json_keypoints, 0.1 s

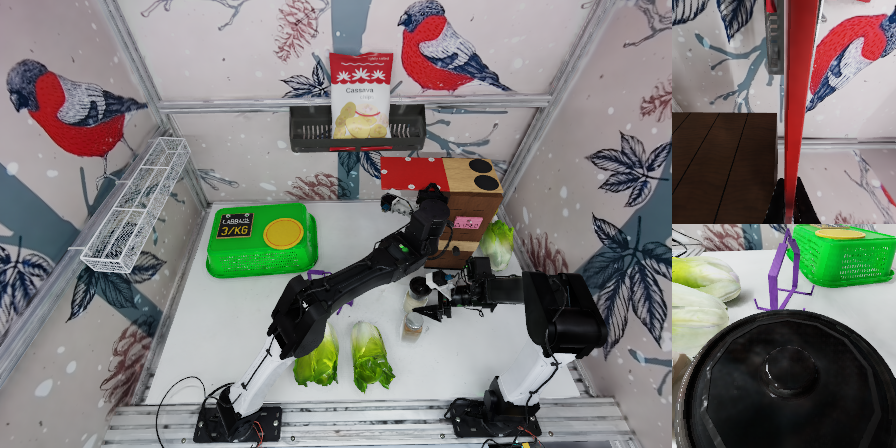R 297 -167 62, 17 92 -35, 98 -18 1, 77. L 449 -180 347, 95 -30 2, -1 2 100, 5. Camera -130 67 884, 66 0 -75, -2 -100 -1
{"right": {"points": [276.4, -277.8, 104.1, 249.3, -158.5, 62.0, 344.6, -176.0, 62.6]}, "left": {"points": [334.4, -144.0, 345.2, 448.6, -180.0, 359.5, 448.9, -180.4, 334.5]}}

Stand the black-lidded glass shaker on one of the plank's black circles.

{"right": {"points": [276.3, -277.9, 104.0, 249.5, -158.5, 62.0, 344.3, -176.0, 62.5]}, "left": {"points": [331.3, -145.1, 336.3, 445.7, -181.0, 347.1, 445.9, -181.0, 327.1]}}
